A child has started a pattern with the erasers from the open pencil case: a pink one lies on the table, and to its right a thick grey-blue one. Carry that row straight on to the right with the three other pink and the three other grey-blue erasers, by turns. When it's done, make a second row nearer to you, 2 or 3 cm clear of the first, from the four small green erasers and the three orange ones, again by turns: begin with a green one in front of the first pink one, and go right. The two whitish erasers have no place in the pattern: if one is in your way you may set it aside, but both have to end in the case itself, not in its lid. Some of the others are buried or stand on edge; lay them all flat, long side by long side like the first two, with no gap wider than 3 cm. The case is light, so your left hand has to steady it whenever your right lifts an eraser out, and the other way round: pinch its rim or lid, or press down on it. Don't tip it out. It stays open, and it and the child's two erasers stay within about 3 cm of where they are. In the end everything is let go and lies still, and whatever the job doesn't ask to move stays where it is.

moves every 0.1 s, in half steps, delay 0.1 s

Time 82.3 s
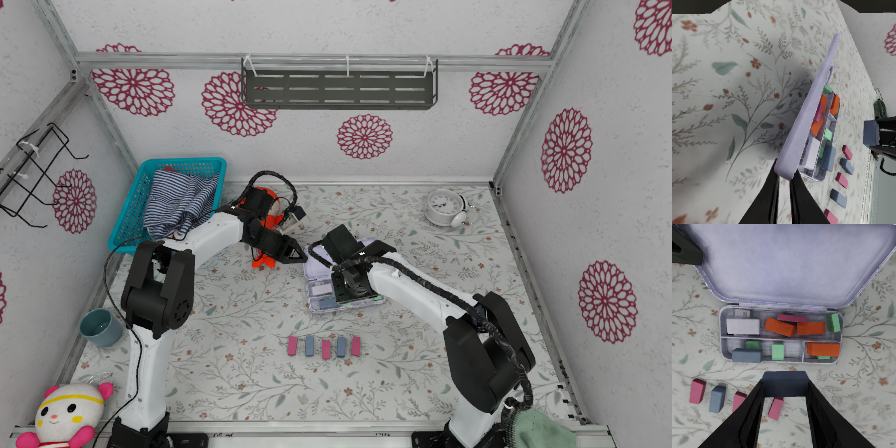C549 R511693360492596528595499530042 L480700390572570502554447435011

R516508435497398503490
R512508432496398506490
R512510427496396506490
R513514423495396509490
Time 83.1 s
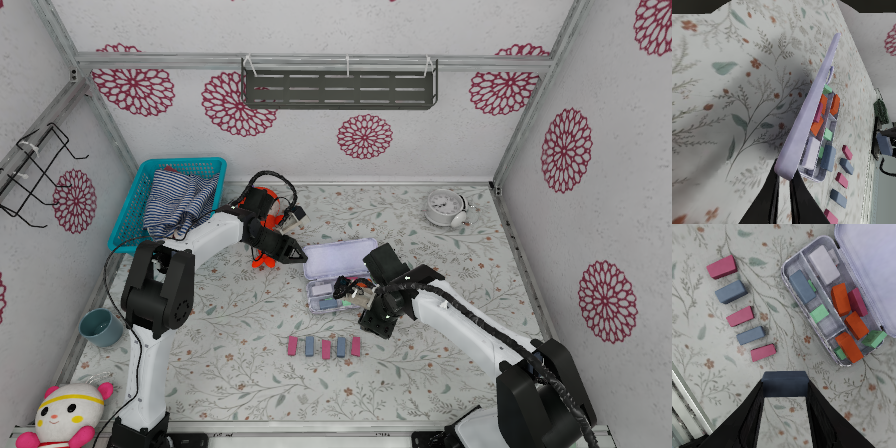C549 R518694342470595512535499594042 L480700390572570502554447435011

R508570447494438507490
R505570465495460504490
R502566480496474502490
R501558487494484501490
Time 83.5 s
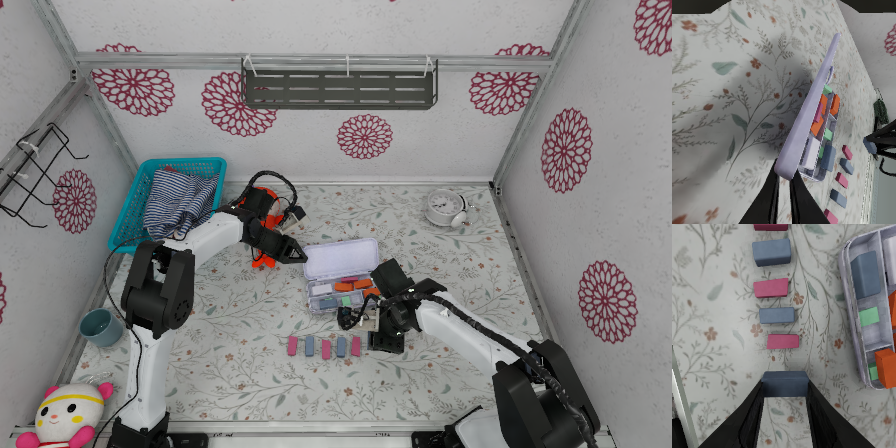C549 R520702337470595505512498599042 L480700390572570502554447435011

R503554486493490499490
R504546483490492498490
R506538482490494498490
R506532482490496498490
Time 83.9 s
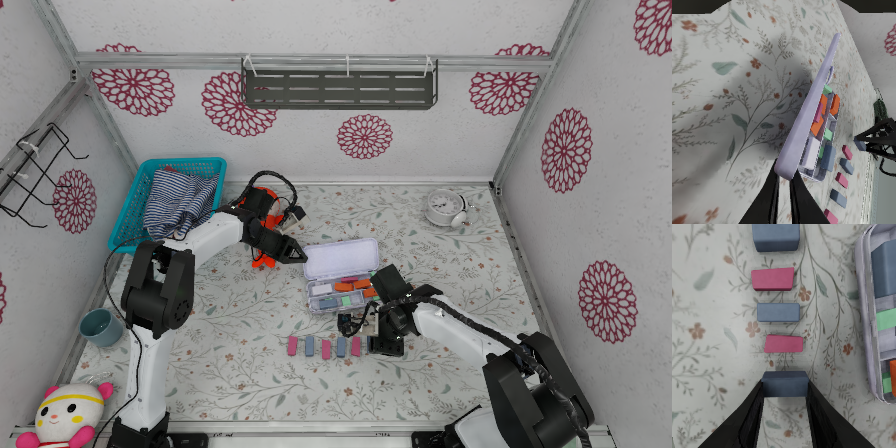C549 R520706337470595505509497600042 L480700390572570502554447435011

R507528480490496498490
R506526478488496498490
R507524480488498498490
R507524480488498498490
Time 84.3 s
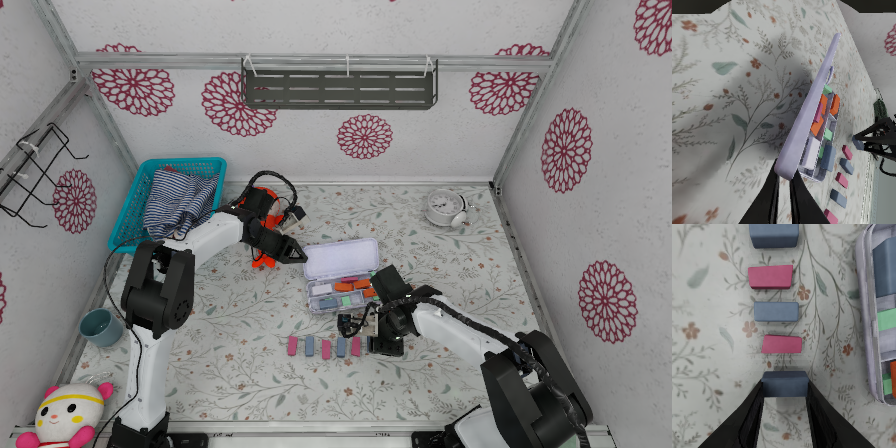C549 R520707338470595506509496600042 L480700390572570502554447435011

R506524478488498498490
R506524478487498499490
R506524478487496499490
R506524478487496499490
R506524478487496499490
R506524478487496499490
R505524476487498499490
R503524477487498499490
R503524477487498499490
R506524478487498499490
R506524478487498499490
R506524478487498499490
R505524476487498499490
R505524476487498499490
R505524476487498499490
R506524478487498499490
R506524478487498499490
R504522479488498498490
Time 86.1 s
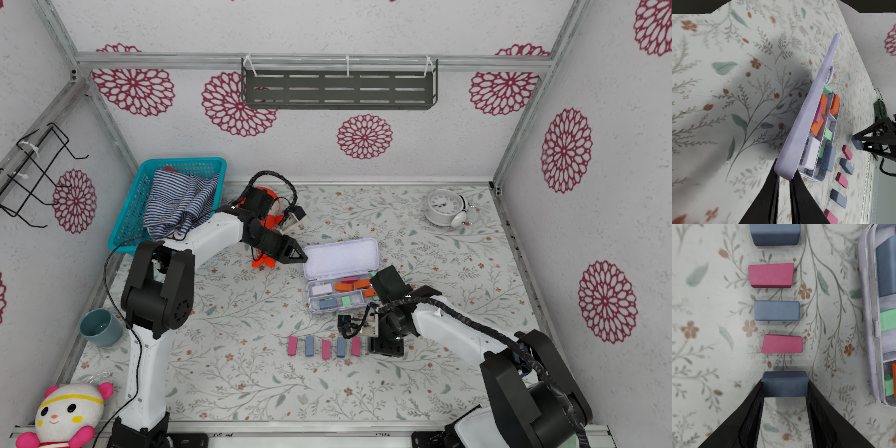C549 R521708337471596505509497600042 L480700390572570502554447435011

R501518482489498500490
R501516482489498500490
R502516484489498500490
R501522478487496501490
R500528474483496501490
R501530471483496501490
R499526472481496502490
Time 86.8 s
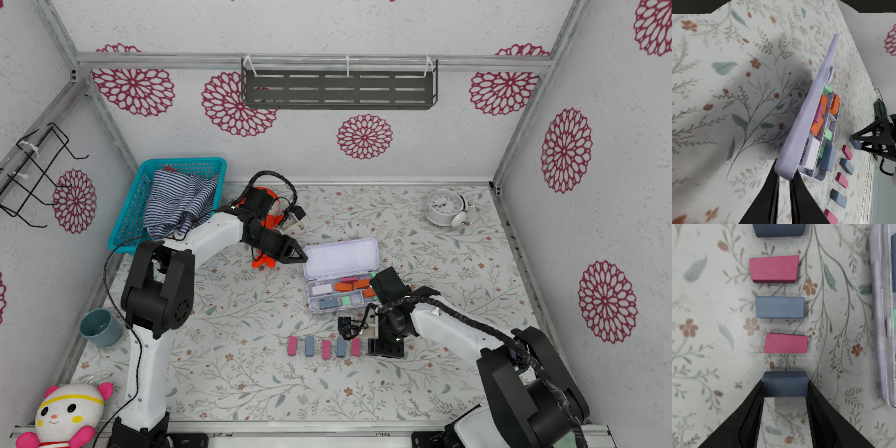C549 R521710336472596503509500600042 L480700390572570502554447435011

R498520475484496504519
R497514477486496504519
R497512477488496503514
R498512479488496503500
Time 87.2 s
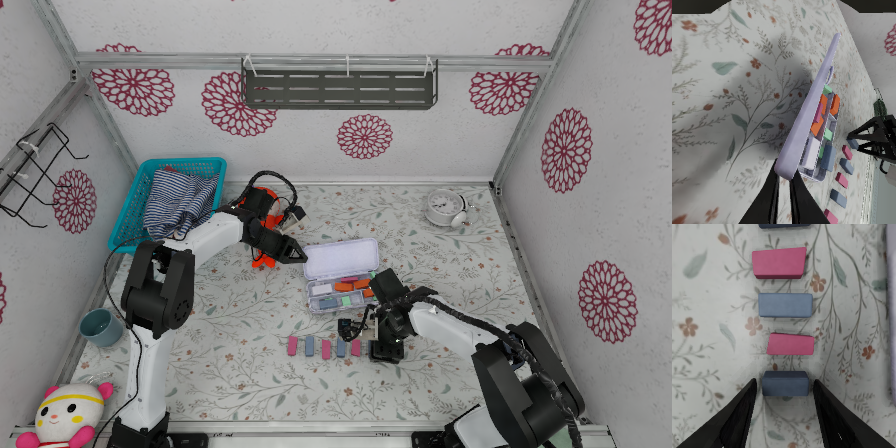C549 R521710336472596501508501600059 L480700390572570502554447435011

R500512478488496503500
R500512480488496503500
R496494484491496504500
R492478491494496507500
R490452491494498507500
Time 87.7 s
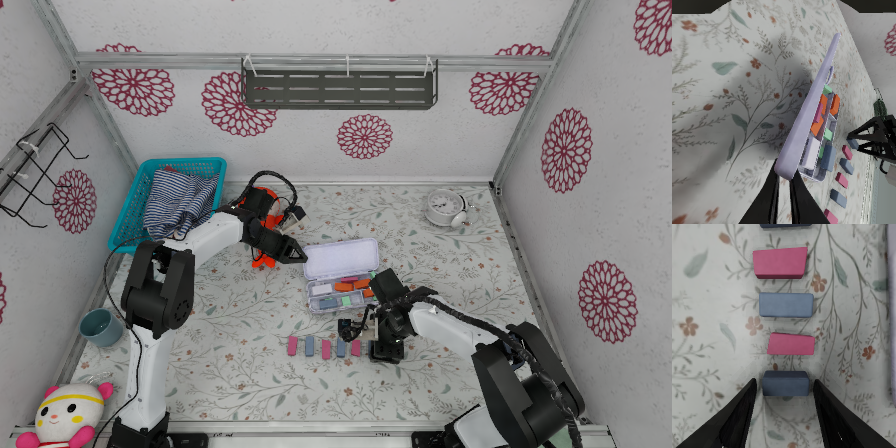C549 R521710335473596500508502600059 L480700390572570502554447435011

R489426494497498508500
R485406511498514510500
R487404521493530509500
R485434541489554511500
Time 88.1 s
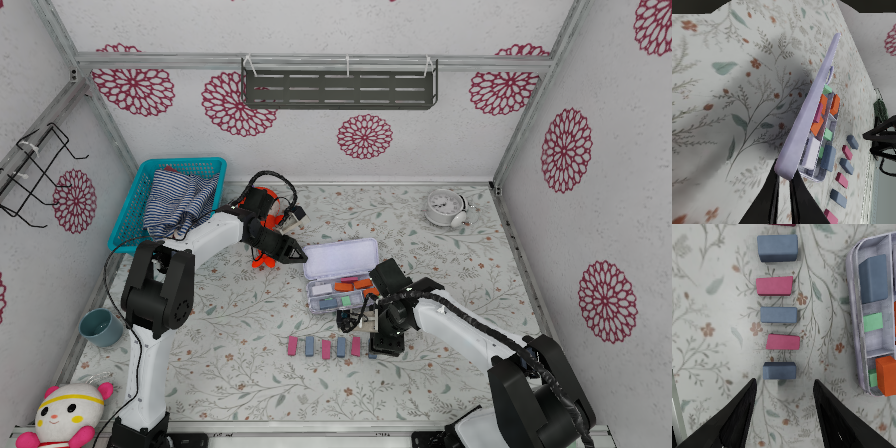C549 R519698339470595506511497599059 L480700390572570502554447435011

R485462561490572513500
R485488576491584515500
R480500596496592515500
R475500611503596516500
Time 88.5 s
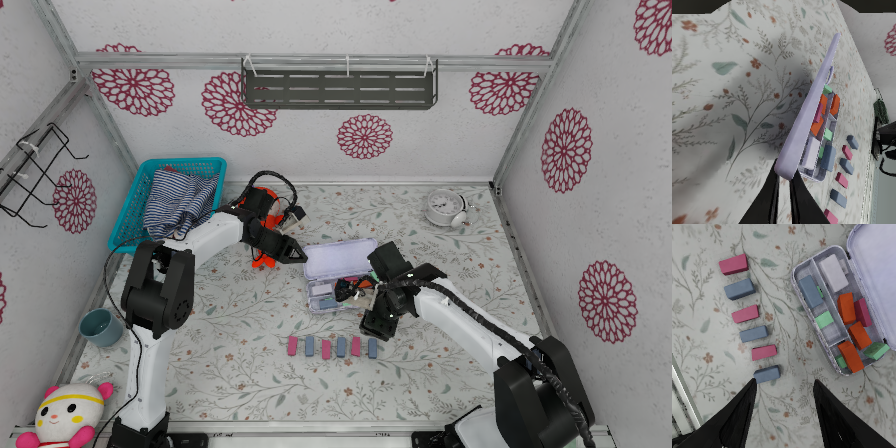C549 R517694347468594514545502589059 L480700390572570502554447435011

R473496620510596518500
R470492624513596521500
R469492626515596520500
R468496620515590520500
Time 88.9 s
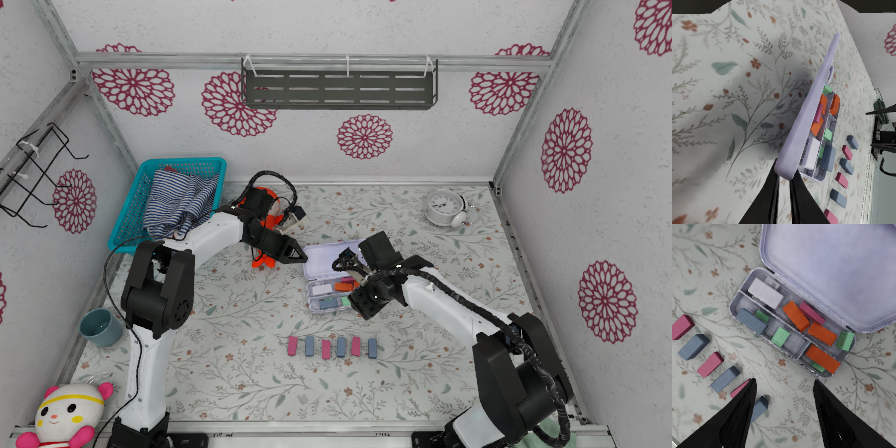C549 R514695363474592531580502560059 L480700390572570502554447435011

R471498615514584518500
R478514596513572516500
R482528581512562512500
R489540555508544509500
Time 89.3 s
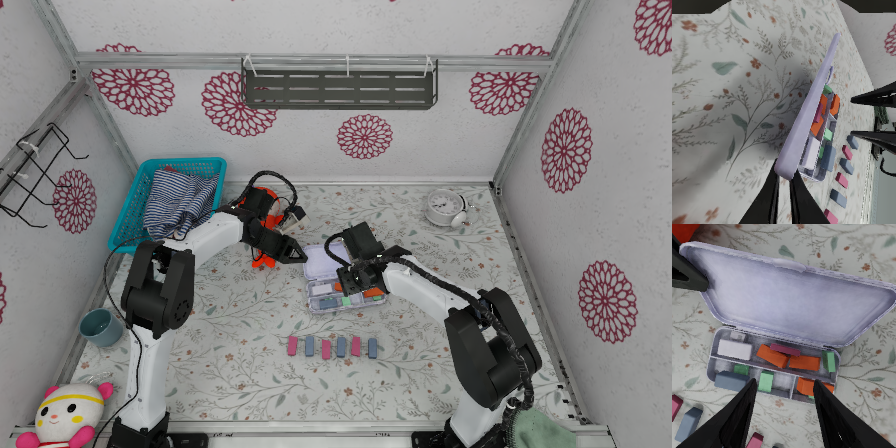C549 R511698375483589542596505528059 L480700390572570502554447435011

R492540536507528506500
R492526527507516506500
R493522518506508504500
R497520512
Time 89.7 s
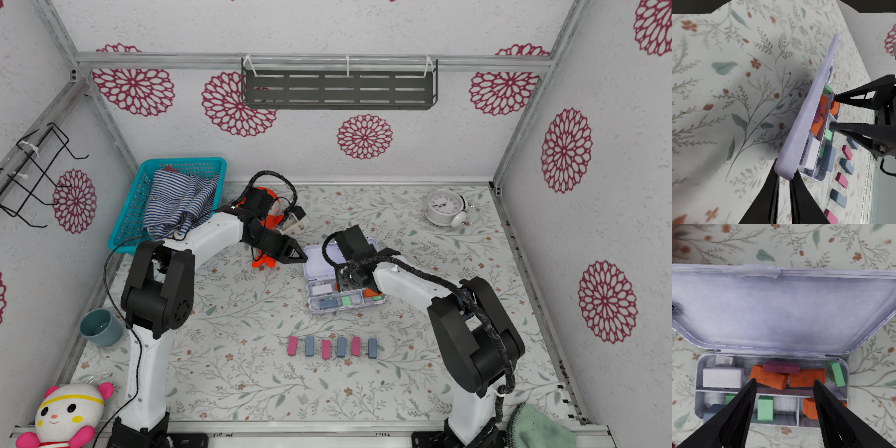C549 R510701379486588546598506518059 L480700390572570502554447435011

R498522505
R496512506501502502500
R493502509503500503500
R493502509
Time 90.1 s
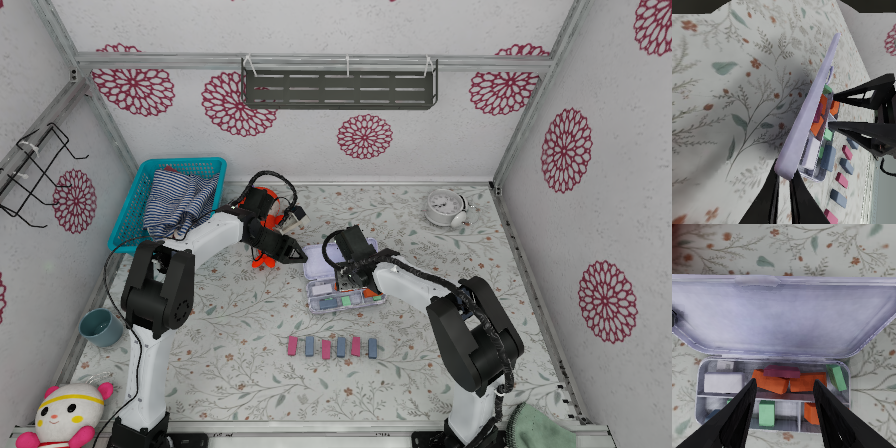C549 R510702379486587547598507517059 L480700390572570502554447435011

R495502509
R495504509
R495502509
R495504509
R495504509
R495504509
R495504509
R495504509
R495504509
R496504506
R497506503
R498506501
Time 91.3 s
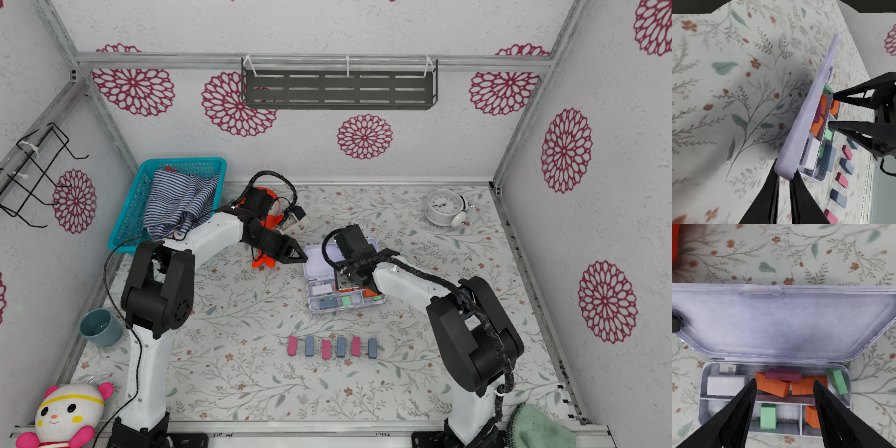C549 R509701380485586548598508517059 L480700390572570502554447435011

R500508500
R500508500
R500508500
R499508498
R500508500
R500508500
R500508500
R499508498
R499508498
R500506500
R500506500
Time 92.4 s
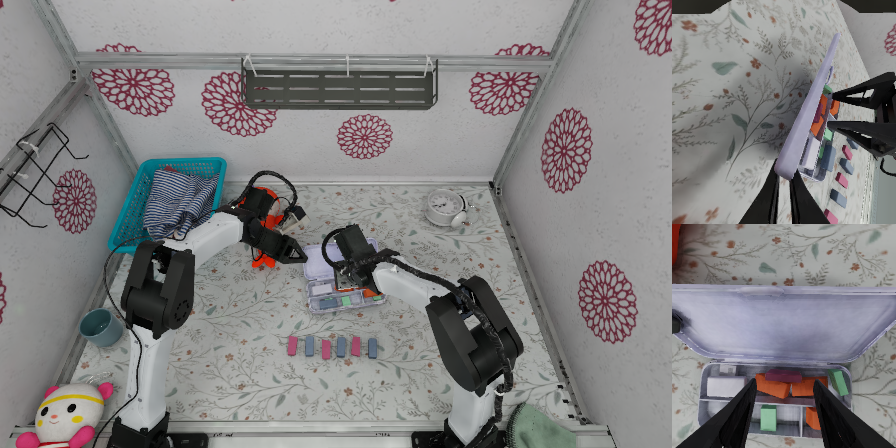C549 R509701380485586548598508517059 L480700390572570502554447435011

R500506500
R497512499497504499500
R497518497497508499500
R497522497498508501500
R497522499500508500500
R500522500500508500500
R502522499499506498500
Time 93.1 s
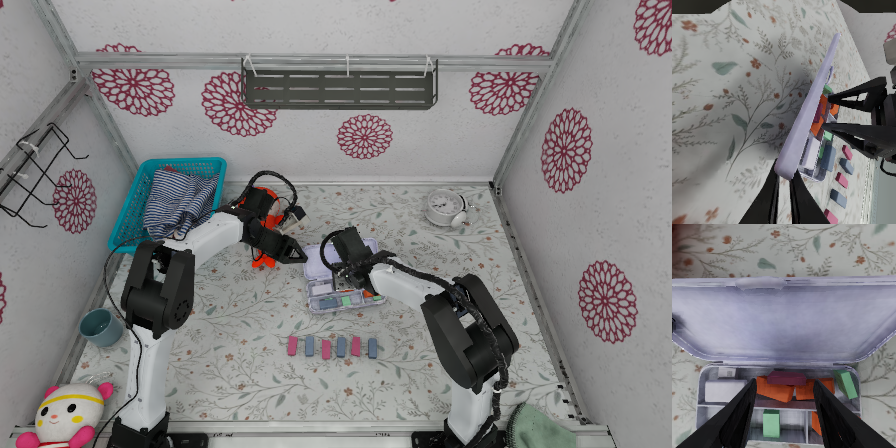C549 R508704380486586549599508515059 L480700390572570502554447435011

R505526496
R505524496
R507524495
R505520496
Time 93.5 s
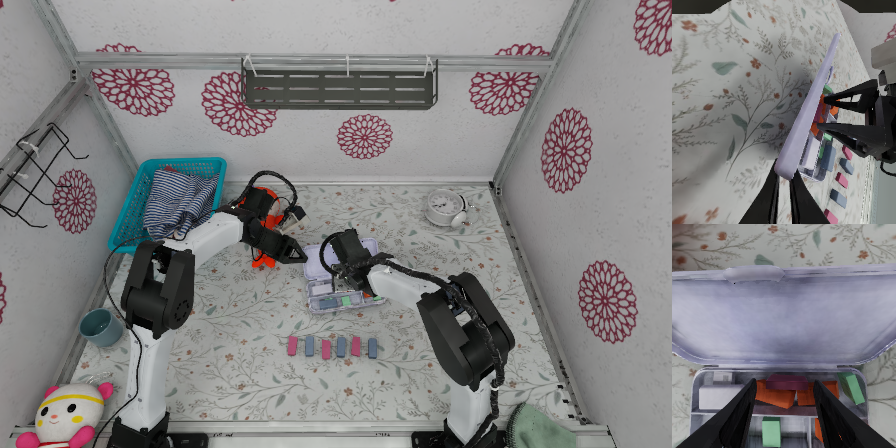C549 R508706380486586548599508514059 L480700390572570502554447435011

R505516496
R505512496
R504512494
R504512494
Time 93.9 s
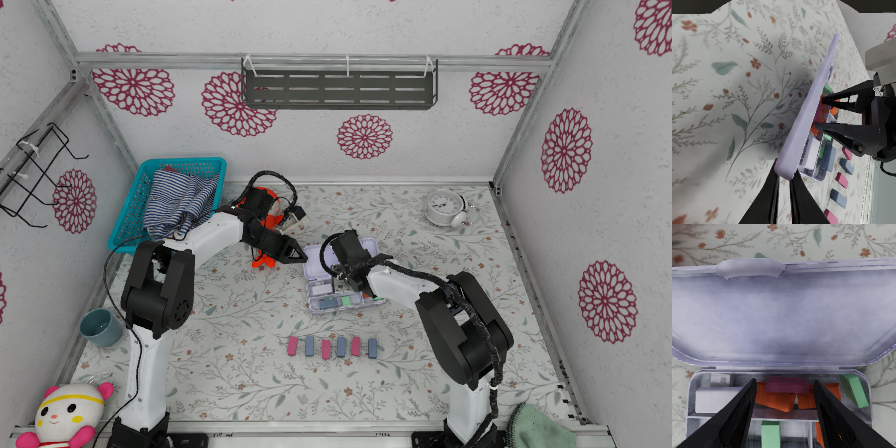C549 R508707381486586549599508513059 L480700390572570502554447435011

R504510494
R505508496
R505508496
R505508496
R505508496
R503508497
R503508497
R503508497
R503506497
R503506497
R503506497
R503504497
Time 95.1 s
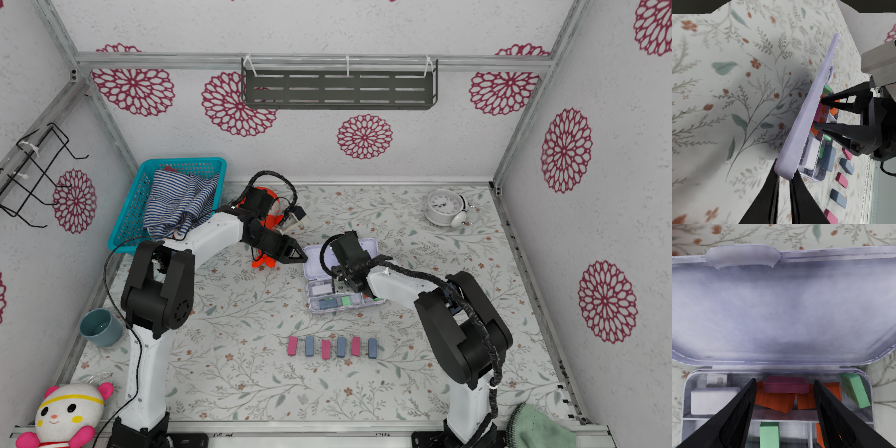C549 R508707380487586549599508513059 L480700390572570502554447435011

R503504497
R503504497
R503504497
R503504497
R503504497
R501504497
R501504497
R501504497
R501504497
R501504497500502500474
R501504497500500500474
R501502497498500501485
R499500498498500501490
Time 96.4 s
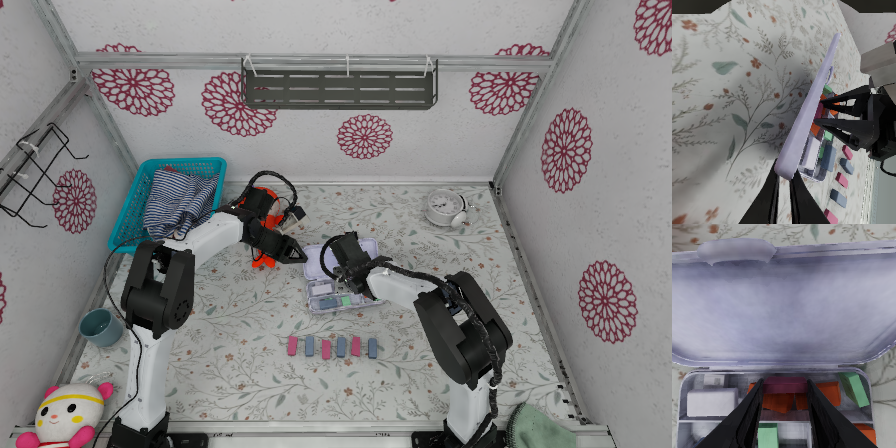C549 R508708380488586549599507512044 L479700390571570502554447435011

R499502498498500501490
R499502498498500501490
R496480502501500502490
R492460508503500503490
R493440505
R493420505503498503490
R504406483495482493490
R514396461489466485490
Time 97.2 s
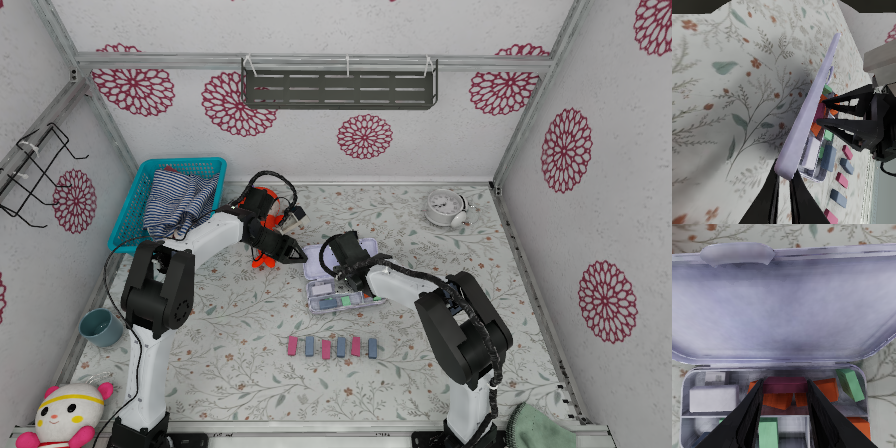C549 R509705379489588547599506512044 L479700390571570502554447435011

R523414436478446474490
R532442417471434467490
R540468405464426461490
R545478401461422460490
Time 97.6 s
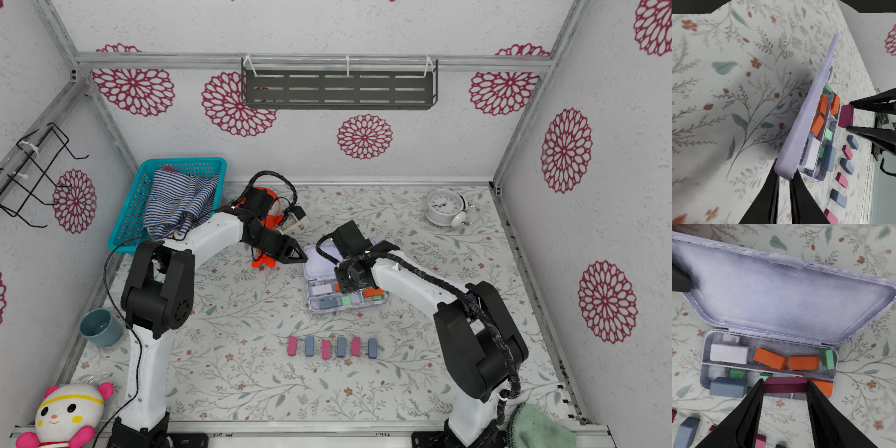C549 R512698370493594534592494538044 L479700390571570502554447435011

R543472401462420462490
R539464403464420466490
R536462402464418467490
R538464401463420468490
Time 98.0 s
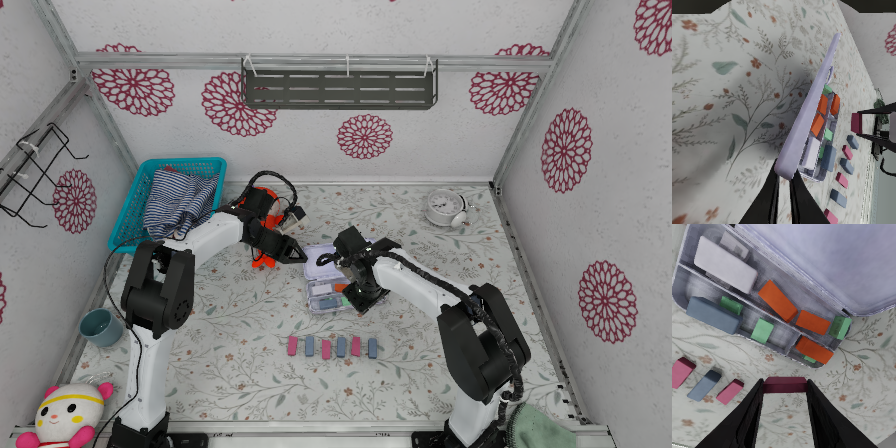C549 R519698358504599514571488569044 L479700390571570502554447435011

R539468398463418468490
R544470399462420466490
R544484403464424467490
R544502405465428469490
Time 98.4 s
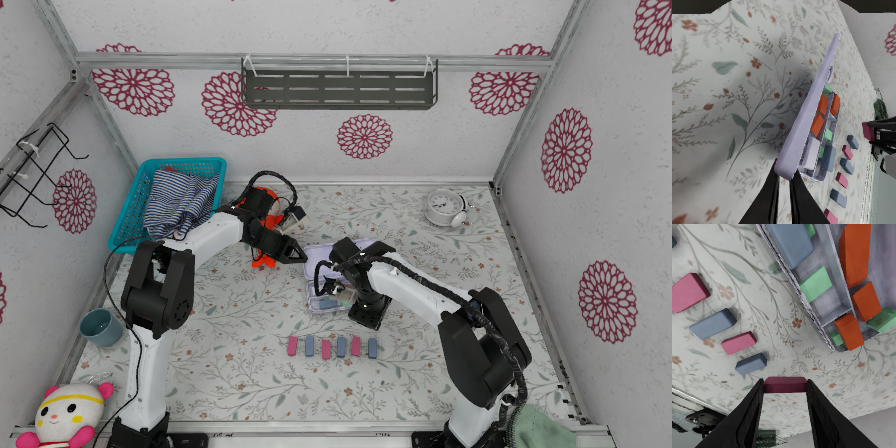C549 R521698346516599502539492592044 L479700390571570502554447435011

R542526419469442474490
R537538439475456478490
R530534463485470485490
R524534479492480486490
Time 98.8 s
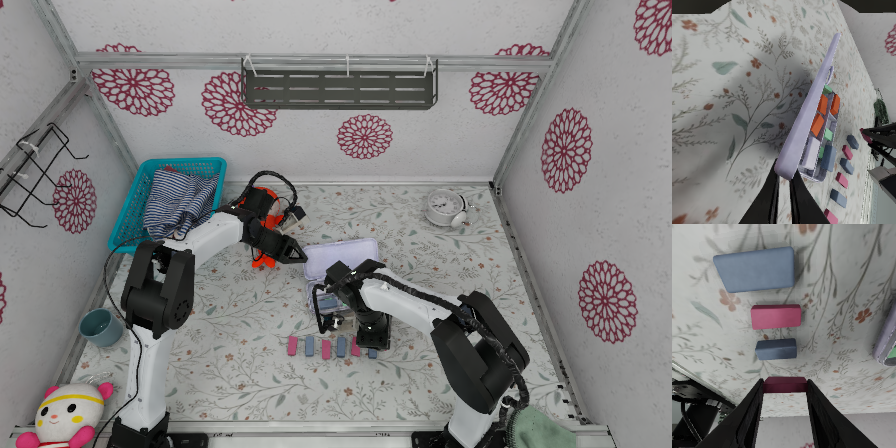C549 R525704337527596496515499599044 L479700390571570502554447435011

R521528487495486487490
R519524490494488485490
R519516488493492488490
R518508486493494490490
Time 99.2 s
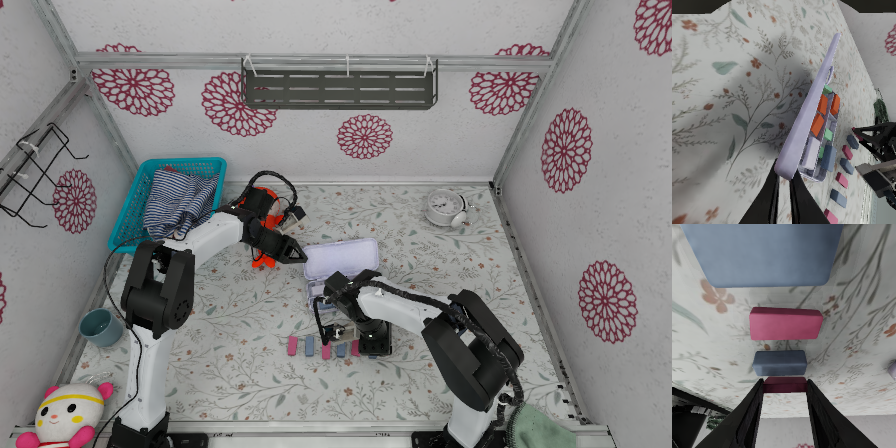C549 R526709337531595499511498599044 L479700390571570502554447435011

R517502484492494491490
R516500482490496491490
R517500484491496493490
R516500482491496493490
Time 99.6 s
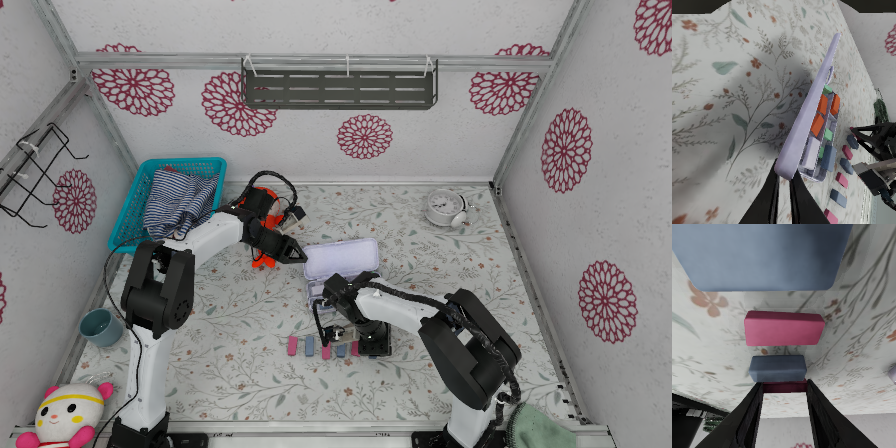C549 R526710337532595500510497599044 L479700390571570502554447435011

R516500482491496493490
R516498482491496493490
R517498484491496493490
R517500484491496493490
R516500482491496493490
R516498482491496493490
R517498484491496493490
R517498484491496493490
R516498482491496493490
R516500482491496493490
R516500482491496493490
R516498482491498493490
R517498484491498493490
R517498484491496493490
R516498482491496493490
R516500482491496493490
R516498482491498493490
R517498484491498493490
R516500482491498493490
R516500482491496493490
R516498482491496493490
R519486479488496492490
R522474475485494489490
R525474472485492489490
R527476471482492488490
R526484474485494489490
R524492475485496489490
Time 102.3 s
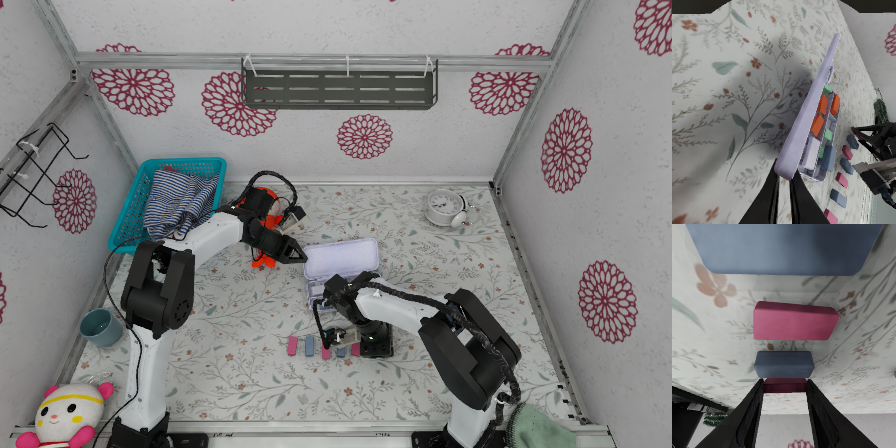C549 R528709336534594498508500600044 L479700390571570502554447435011

R522492475487498490521
R520492476487498490521
R522492475487498490515
R522492475487498490500
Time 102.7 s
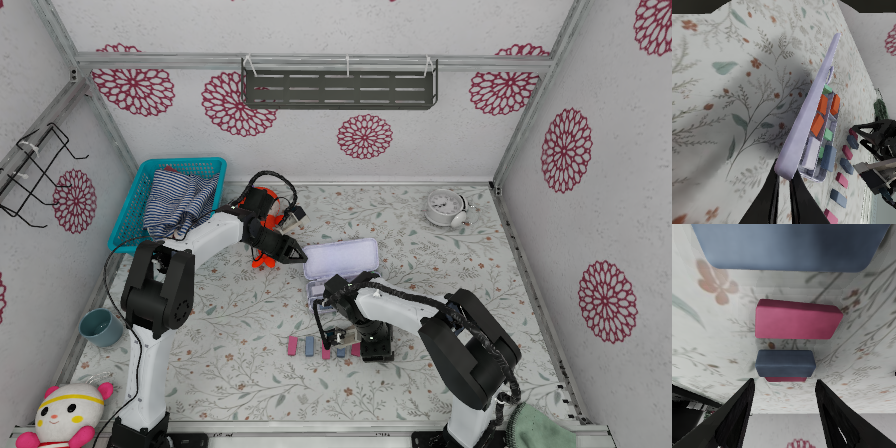C549 R528709336534594498507499600064 L479700390571570502554447435011

R522492475487498490500
R522492475487498490500
R517476480489498494500
R513460484491498495500
R507438486490498498500
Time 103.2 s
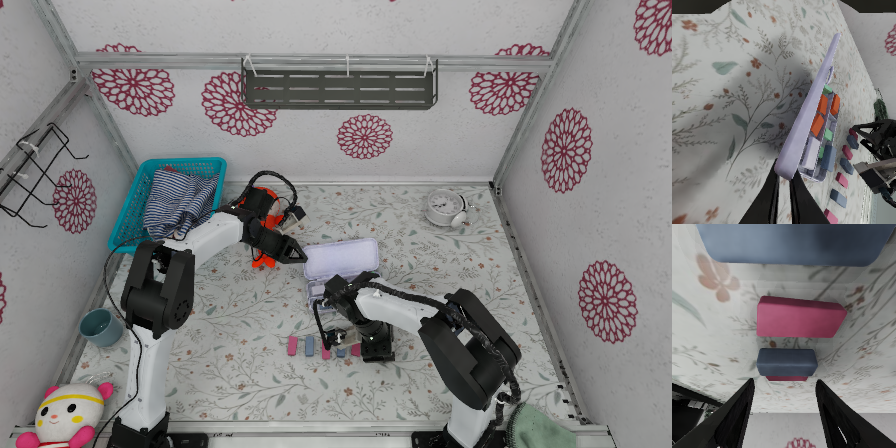C549 R529709335535593496507501600064 L479700390571570502554447435011

R501418491494498501500
R477404508493496509468
R461402516489492515468
R448428526489488520482
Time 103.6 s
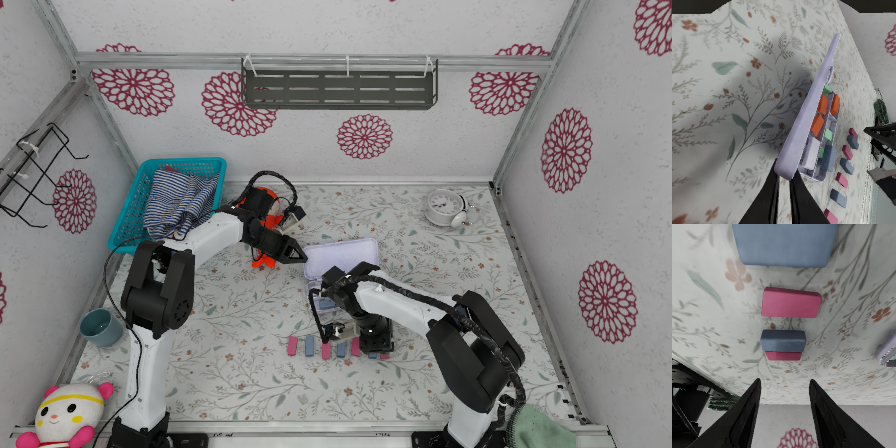C549 R524698338532595499505500600033 L479700390571570502554447435011

R443458529485486522500
R445488528482486519500
R457498521482488514500
R451492527486488519500
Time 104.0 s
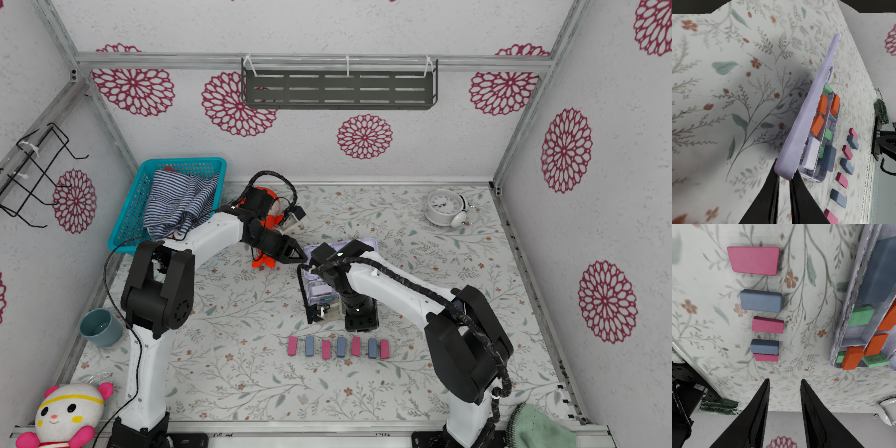C549 R514695345522597498499502600033 L479700390571570502554447435011

R443486535490488524500
R431484547492488527500
R444488537492490523500
R443494535490488524500
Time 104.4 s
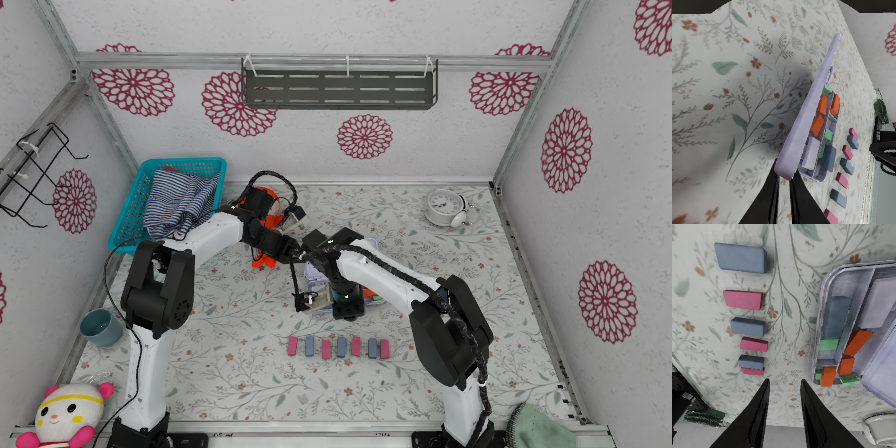C549 R505695352512599498493503600033 L479700390571570502554447435011

R447496534490488524500
R446496536493490525500
R462494523493492520500
R470500517496492515500
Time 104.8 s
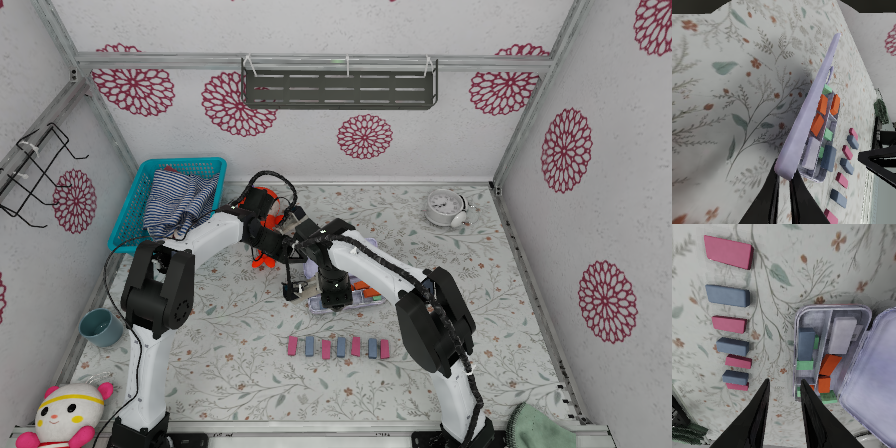C549 R498696358504600497488503599033 L479700390571570502554447435011

R476502515498492512500
R476506519499494509500
R479506518499494509500
R482504514501494506500
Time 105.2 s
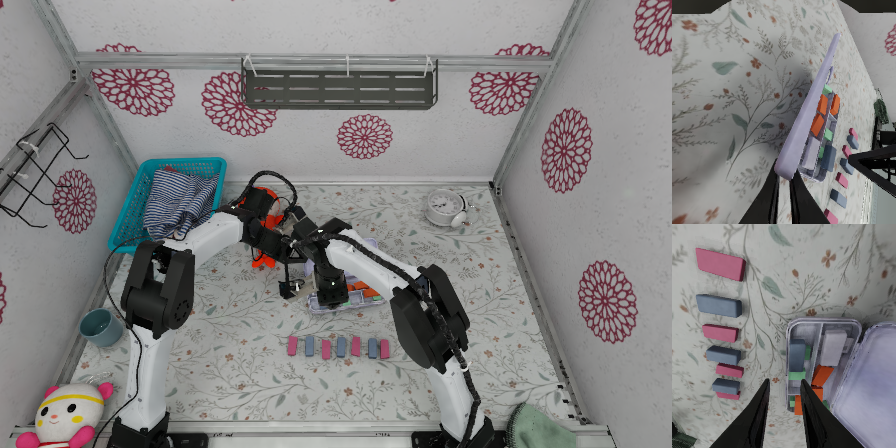C549 R496699360502600498486503599033 L479700390571570502554447435011

R489504509500494504500
R492504506501496502500
R495506504
R496506502500496500500
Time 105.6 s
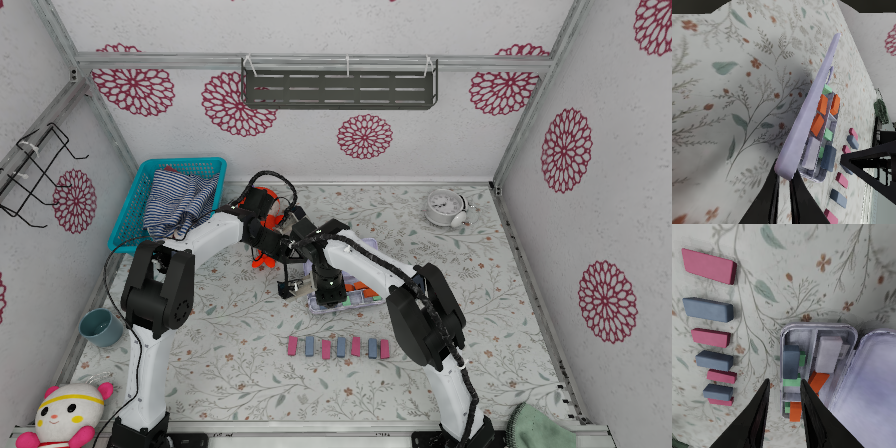C549 R495700361501600499485501599033 L479700390571570502554447435011

R500508500499496498500
R503508497
R504508494
R505506491497498497500
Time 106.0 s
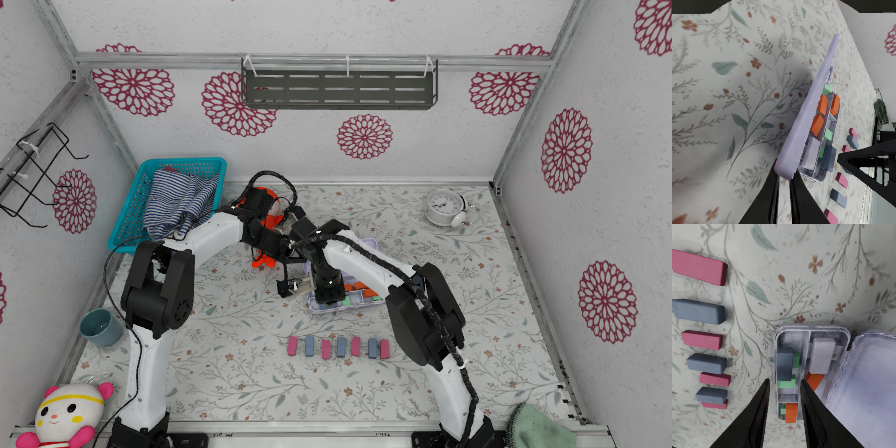C549 R494700363501600501484499599033 L479700390571570502554447435011

R505506491495498498500
R505504491495498498500
R505502491495498498500
R504502490495498498500
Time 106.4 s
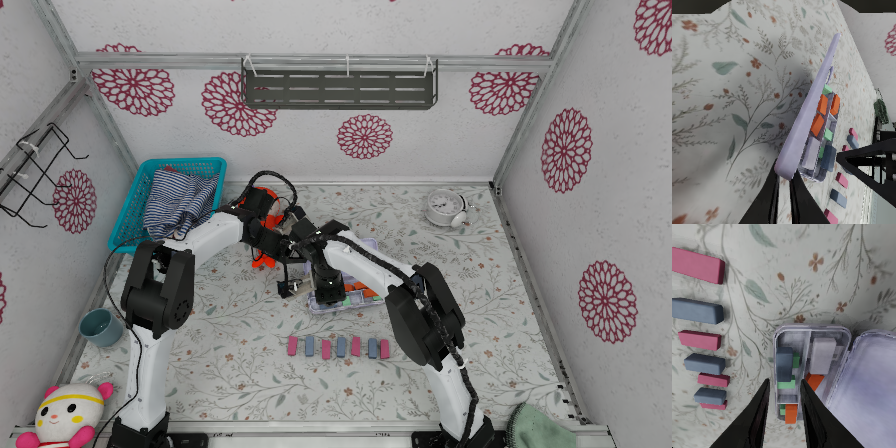C549 R495701363501600501484499599033 L480700390571570502554447435011

R505502491495498498500
R505502491495498498500
R505502491495498498500
R504502490495498498500
R504502490495498498500
R503502492495498498500
R503502492
R503502492
R503500492
R501500493
R501500493
R501500493
R501500493
R501500493
R503500492
R503500492
R501500493
R501500493
R502506495
R500512496496500502500
R498518496
R500522496
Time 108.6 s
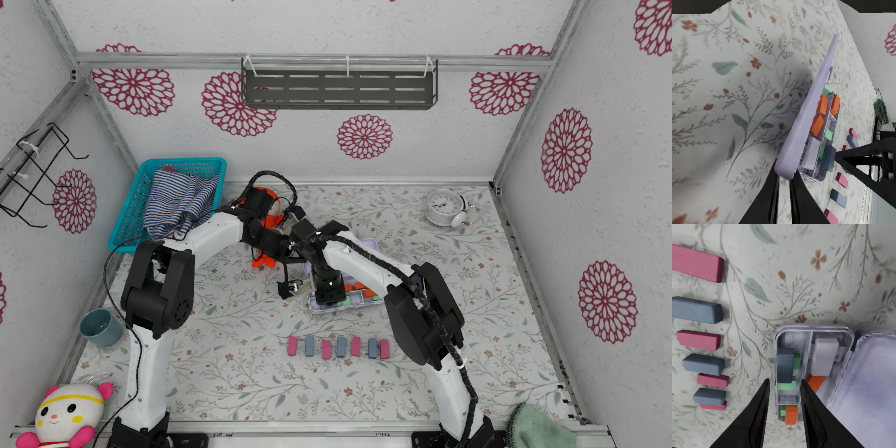C549 R495702362502600501484500599033 L480700391571570502554447435011

R497522497
R497518497
R497518497
R497518497
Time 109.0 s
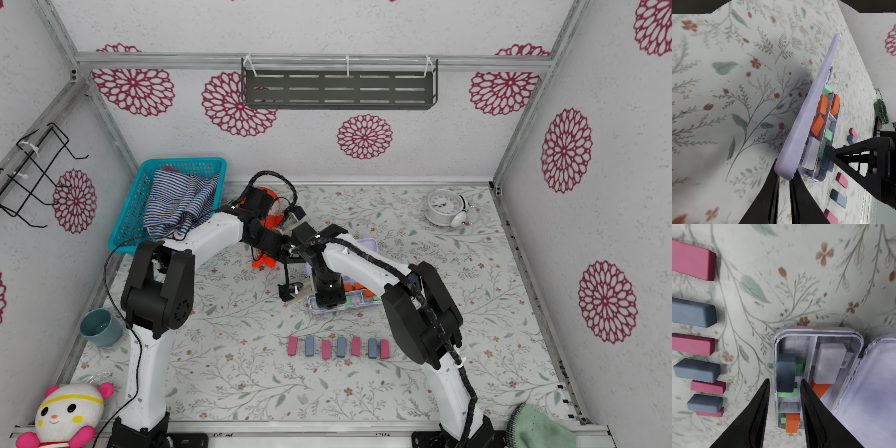C549 R495705363502600501484500599033 L480700391571570502554447435011

R498516494
R498514494
R498508494
R498504496
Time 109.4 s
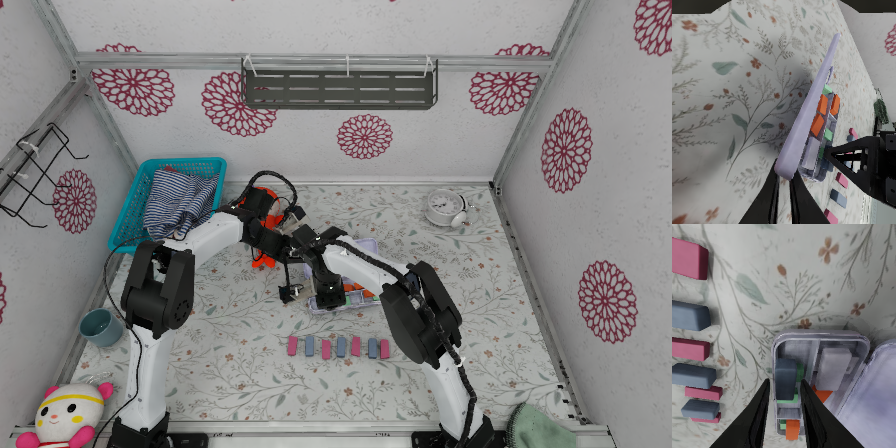C549 R495707363502600501484499599033 L480700391571570502554447435011

R498504496
R499504494
R499504494
R499504494
R499504494
R499504494
R499502494
R498502494
R498502494
